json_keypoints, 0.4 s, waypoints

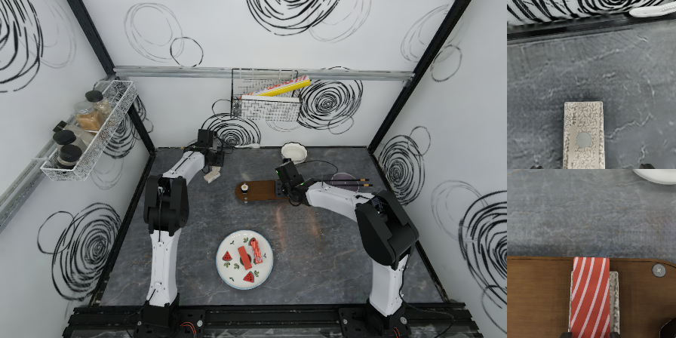R 457 -75 72, 65 6 -76, 7 -100 -2, 24. L 608 223 75, 64 -9 -77, -13 -99 0, 58. Camera -57 67 800, 64 -2 -77, -1 -100 1
{"right": {"points": [378.9, -81.8, 162.2, 455.7, -53.0, 72.0, 458.6, -96.5, 71.1]}, "left": {"points": [531.6, 233.7, 167.1, 603.0, 185.0, 75.3, 613.2, 261.9, 75.2]}}

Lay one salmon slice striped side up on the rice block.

{"right": {"points": [377.4, -82.5, 159.9, 453.7, -60.6, 68.5, 455.6, -93.6, 68.1]}, "left": {"points": [531.7, 235.0, 166.1, 602.8, 186.8, 73.7, 612.8, 264.3, 74.0]}}
